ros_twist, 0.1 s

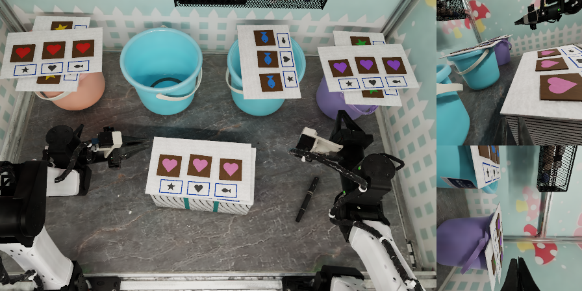R 372 -323 242, 100 0 -1, 1 0 100, 0. L 345 151 135, 20 -98 -1, -95 -19 -23, 7. Camera 3 -1 873, 42 -4 -91, -1 -100 5

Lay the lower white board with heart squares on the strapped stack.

right_twist: {linear: {x: 0.000, y: 0.000, z: 0.000}, angular: {x: 0.00, y: 0.00, z: 0.00}}
right_gripper: {position: 0.000}
left_twist: {linear: {x: 0.000, y: 0.000, z: 0.000}, angular: {x: 0.05, y: -0.03, z: 0.00}}
left_gripper: {position: 0.000}
